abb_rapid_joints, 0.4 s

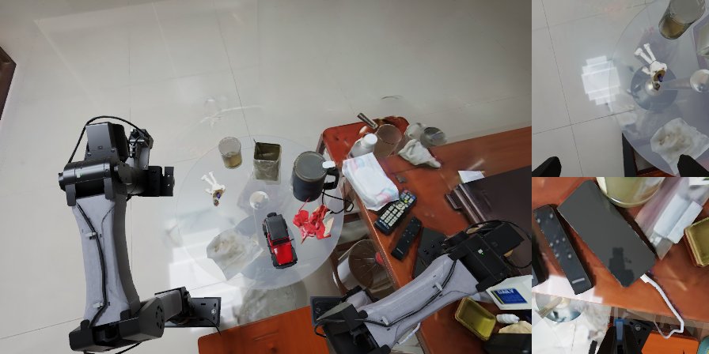R joints -62 58 70 -82 3 3, 86 -411 219, 12 -31 -94, -91 -42 2, 6. L joints 12 78 99 -85 7 11, 276 283 299, 44 -1 -90, 0 -100 1, 92. Camera -41 16 898, 48 -2 -87, -1 -100 2
T_ROB_R: MoveAbsJ [-61.8,58.2,70.2,-81.9,3.1,3.0], vmax, fine, tool0;
T_ROB_R: g_MoveTo 6.4;
T_ROB_L: MoveAbsJ [12.4,77.5,99.1,-85.1,6.8,10.6], vmax, fine, tool0;
T_ROB_L: g_MoveTo 92.0;

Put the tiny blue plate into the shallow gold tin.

T_ROB_R: MoveAbsJ [-76.4,64.0,74.2,-77.2,-1.3,-4.9], vmax, fine, tool0;
T_ROB_R: g_MoveTo 3.9;
